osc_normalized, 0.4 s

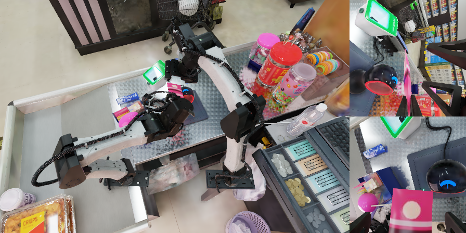R 350 14 267, 24 34 -91, 8 -94 -33, 87. L 276 26 252, 95 -2 -32, 29 -31 90, 4. Camera -162 14 845, 50 1 -87, 1 -100 0

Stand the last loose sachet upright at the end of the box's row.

[-0.090, -0.596, 0.061, -0.178, -0.106, -0.062, -0.87, 0.083, 0.613, -0.058, -0.270, 0.444, 0.337, 0.98]
